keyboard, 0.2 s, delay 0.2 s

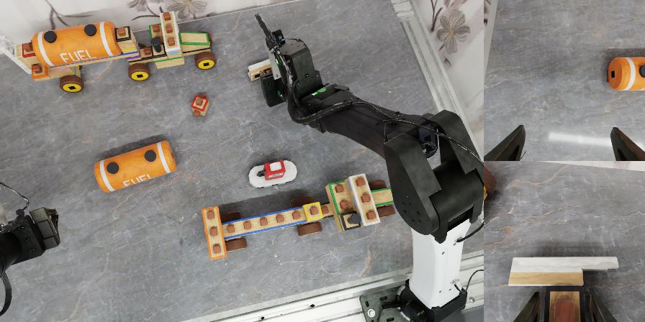R 75 737 411, -27 72 64, 93 0 38, 49. L -372 603 53, -16 87 47, 95 0 31, 87. Camera 759, 0 96 27, 100 0 0

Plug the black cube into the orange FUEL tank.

R> a1 f1 x3
